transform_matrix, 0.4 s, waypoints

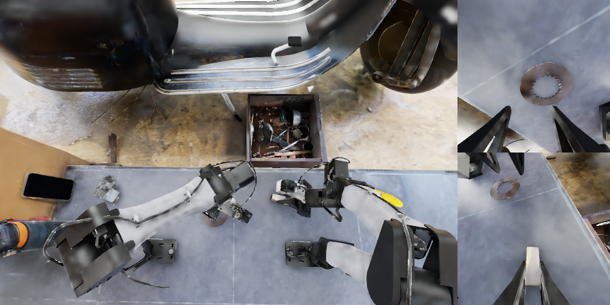R 166 -164 19, 3 74 -67, 97 -20 -17, 18. L 153 51 44, -4 7 -100, -87 50 7, 62. Camera 87 1 775, 30 1 -95, 2 -100 -1
right matrix: 0.257 0.966 0.032 0.166 0.643 -0.196 0.740 -0.164 0.721 -0.169 -0.672 0.019; gripper: 0.018
left matrix: -0.500 -0.865 -0.040 0.153 -0.865 0.497 0.071 0.051 -0.041 0.070 -0.997 0.044; gripper: 0.062

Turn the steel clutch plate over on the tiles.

right matrix: 0.137 0.981 0.141 0.195 0.637 -0.196 0.745 -0.166 0.758 -0.012 -0.652 0.030; gripper: 0.005
left matrix: -0.488 -0.873 -0.004 0.156 -0.872 0.488 0.018 0.042 -0.014 0.013 -1.000 0.054; gripper: 0.064
